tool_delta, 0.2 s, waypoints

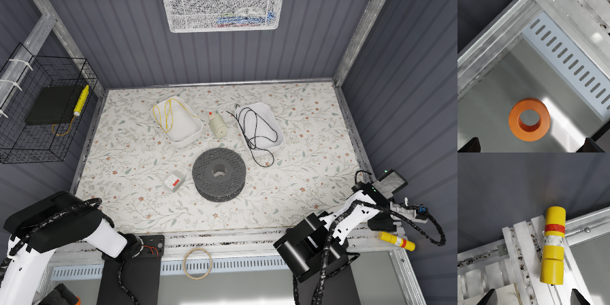R 500 781 204, 67 72 -19, -28 1 -96, 55. L -482 784 -18, -32 91 27, 66 1 75, 78. Camera 871, -1 86 51, 100 1 0

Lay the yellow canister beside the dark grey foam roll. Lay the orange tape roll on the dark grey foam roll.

R494514507493502506501 L484498495497496500501
